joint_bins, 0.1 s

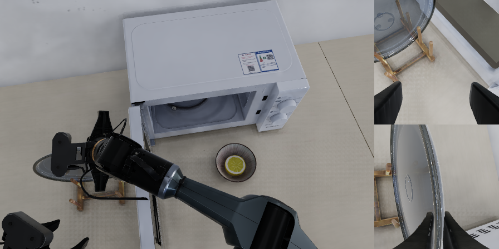R joints 53 116 -113 -9 56 -28, 350 113 238, 43 38 -82, 90 -21 38, 8. L joints -26 42 -38 -12 52 17, 172 178 236, 48 -40 -78, -64 -77 0, 66. Camera 77 -49 886, 41 -7 -91, -18 -98 0

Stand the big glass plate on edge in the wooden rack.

128 129 126 129 130 127 0 128 128 128 128 128 128 169
